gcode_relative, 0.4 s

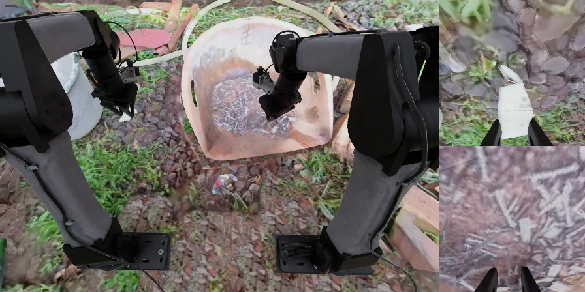R 381 -152 29, -1 3 -100, 52 -85 -3, 25. L 369 292 61, -22 3 -98, -18 -98 1, 28. Camera 53 0 590, 37 2 -93, 2 -100 -2

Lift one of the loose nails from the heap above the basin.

T1 G91 G1 X-0.8 Y0.5 Z-0.1 A0.1 B0.2 C0.1 S21.7
T2 G91 G1 X0.2 Y-1.1 Z2.3 A0.0 B0.0 C0.0 S0.0
